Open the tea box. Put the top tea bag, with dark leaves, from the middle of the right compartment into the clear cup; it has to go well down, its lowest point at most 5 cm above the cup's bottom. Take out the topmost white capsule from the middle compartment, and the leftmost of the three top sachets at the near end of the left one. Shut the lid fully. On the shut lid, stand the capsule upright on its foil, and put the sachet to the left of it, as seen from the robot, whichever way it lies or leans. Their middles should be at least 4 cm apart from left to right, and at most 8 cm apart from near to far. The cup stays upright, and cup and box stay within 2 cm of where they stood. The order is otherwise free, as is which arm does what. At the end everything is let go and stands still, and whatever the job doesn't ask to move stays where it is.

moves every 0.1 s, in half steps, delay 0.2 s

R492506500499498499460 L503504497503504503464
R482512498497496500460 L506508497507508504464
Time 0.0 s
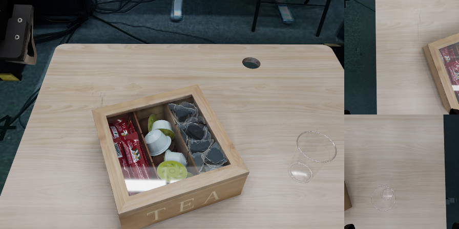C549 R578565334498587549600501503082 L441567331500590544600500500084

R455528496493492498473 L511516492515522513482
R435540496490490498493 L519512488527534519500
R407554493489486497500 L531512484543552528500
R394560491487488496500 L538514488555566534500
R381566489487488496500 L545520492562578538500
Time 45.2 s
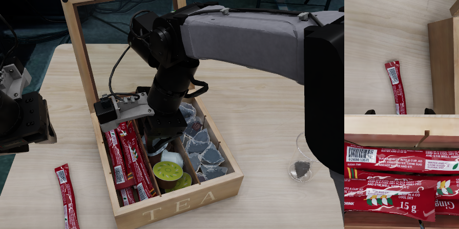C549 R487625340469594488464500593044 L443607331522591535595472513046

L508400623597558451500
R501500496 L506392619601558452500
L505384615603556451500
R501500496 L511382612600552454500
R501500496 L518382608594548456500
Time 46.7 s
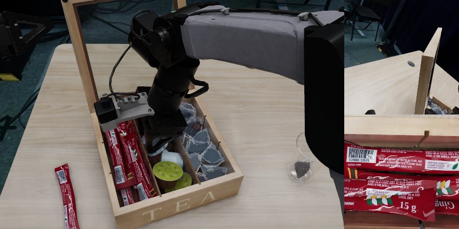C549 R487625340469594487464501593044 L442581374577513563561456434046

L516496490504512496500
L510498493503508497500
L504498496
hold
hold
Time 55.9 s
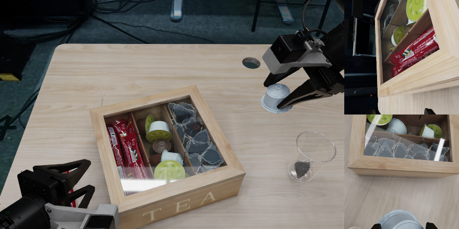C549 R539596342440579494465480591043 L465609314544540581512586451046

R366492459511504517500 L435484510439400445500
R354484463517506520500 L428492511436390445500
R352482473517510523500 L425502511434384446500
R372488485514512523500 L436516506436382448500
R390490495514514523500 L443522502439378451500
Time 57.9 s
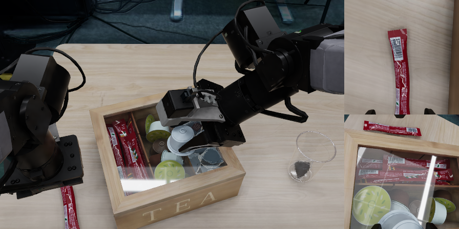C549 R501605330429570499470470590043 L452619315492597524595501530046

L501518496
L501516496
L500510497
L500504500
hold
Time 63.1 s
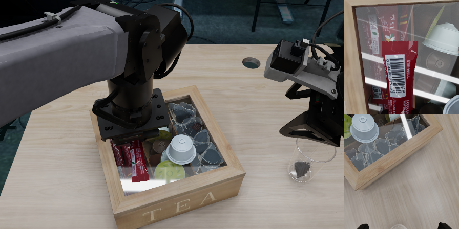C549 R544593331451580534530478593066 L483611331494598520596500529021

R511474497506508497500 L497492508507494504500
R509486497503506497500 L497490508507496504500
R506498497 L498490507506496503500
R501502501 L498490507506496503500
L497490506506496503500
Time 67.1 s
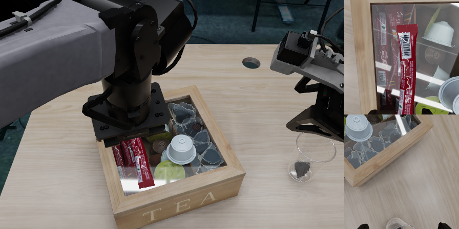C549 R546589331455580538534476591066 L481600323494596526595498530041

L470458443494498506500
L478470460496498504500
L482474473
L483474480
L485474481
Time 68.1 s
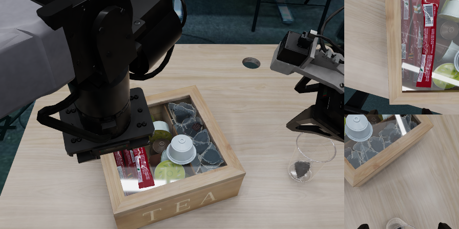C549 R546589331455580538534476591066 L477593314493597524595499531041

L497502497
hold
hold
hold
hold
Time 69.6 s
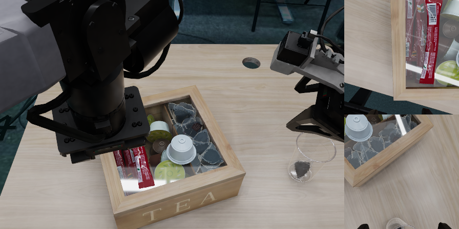C549 R546589331455580538534476591066 L476592313492597523595501531041

done
